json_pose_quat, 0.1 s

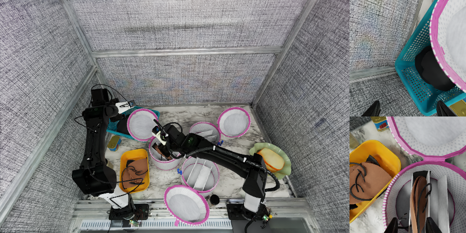R 272 134 216, 39 56 -74, 80 -59 -3, 28. L 447 366 316, 74 -3 -68, -65 -33 -69, 61. Camera -104 47 903, 64 2 -77, 0 -100 -2
{"right": {"position": [0.272, 0.134, 0.216], "rotation": [0.176, -0.834, -0.415, -0.318], "gripper": 0.028}, "left": {"position": [0.447, 0.366, 0.316], "rotation": [0.221, -0.742, 0.536, -0.337], "gripper": 0.061}}

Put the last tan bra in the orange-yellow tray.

{"right": {"position": [0.307, 0.093, 0.223], "rotation": [0.153, -0.870, -0.336, -0.328]}, "left": {"position": [0.409, 0.299, 0.293], "rotation": [0.167, -0.669, 0.664, -0.289], "gripper": 0.062}}
